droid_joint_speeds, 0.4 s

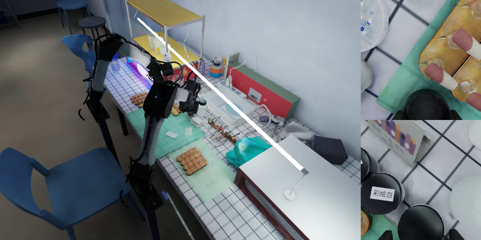R joints 31 124 85 -19 -5 -8, 441 -25 42, 41 35 -84, 65 -76 0, 50. L joints -17 115 75 -38 9 36, 382 168 22, 14 -20 -97, -81 -59 0, 38. Camera -133 -806 907, 39 60 -70, 84 -55 -1

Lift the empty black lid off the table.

[-0.05, -0.31, -0.17, -0.17, -0.12, 0.03, 0.47, 0.01, -0.21, 0.05, -0.24, 0.02, 0.00, 0.65]
